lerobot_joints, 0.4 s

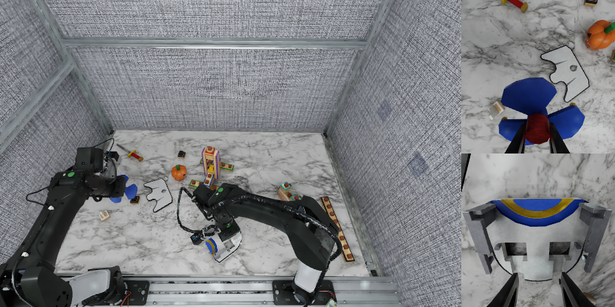R joints 56 99 73 -62 1 -65, 176 -43 74, 1 1 -100, 85 52 1, 44. L joints 6 69 62 -55 3 5, 289 322 177, 47 0 -89, 0 -100 0, 24. Camera -128 -60 869, 64 -1 -77, 0 -100 1
{"right_j1.pos": 56.5, "right_j2.pos": 99.3, "right_j3.pos": 73.0, "right_j4.pos": -62.4, "right_j5.pos": 0.6, "right_j6.pos": -65.2, "right_grip.pos": 47, "left_j1.pos": 5.6, "left_j2.pos": 69.0, "left_j3.pos": 62.2, "left_j4.pos": -55.2, "left_j5.pos": 2.7, "left_j6.pos": 4.8, "left_grip.pos": 26}

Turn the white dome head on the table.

{"right_j1.pos": 56.2, "right_j2.pos": 100.3, "right_j3.pos": 69.8, "right_j4.pos": -58.6, "right_j5.pos": 0.6, "right_j6.pos": -65.5, "right_grip.pos": 48, "left_j1.pos": 5.6, "left_j2.pos": 69.0, "left_j3.pos": 62.2, "left_j4.pos": -55.2, "left_j5.pos": 2.7, "left_j6.pos": 4.8, "left_grip.pos": 0}
